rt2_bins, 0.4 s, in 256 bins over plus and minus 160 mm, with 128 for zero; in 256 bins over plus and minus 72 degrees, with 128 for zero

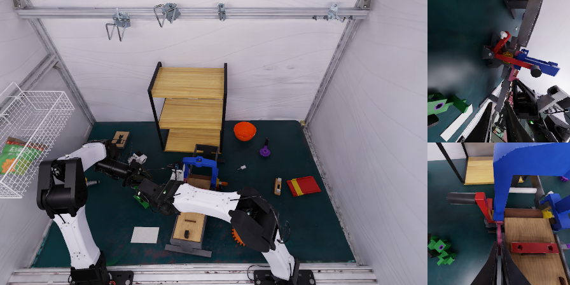R 291 52 120, 72 -10 -69, -13 -99 0, 6. L 329 181 115, -10 -89 -45, 14 -46 88, 21. Camera -139 -67 873, 66 0 -75, -1 -100 0

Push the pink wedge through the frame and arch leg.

0 127 128 128 128 128 128 255 128 128 128 128 128 128 196
